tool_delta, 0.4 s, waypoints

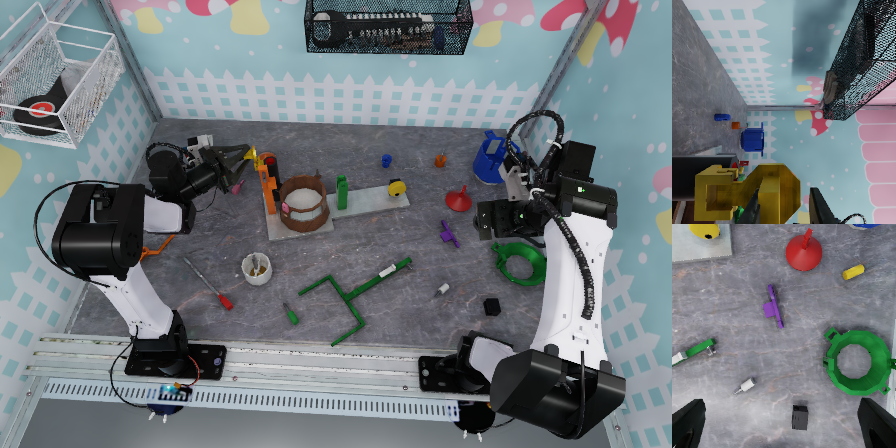R 325 616 420, -5 87 49, 100 0 9, 93. L -204 653 631, 75 -2 66, -1 -100 -1, 27. Camera 845, 1 83 56, 100 -1 0

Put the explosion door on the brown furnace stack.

R500500500500500500500 L496500508500500500501
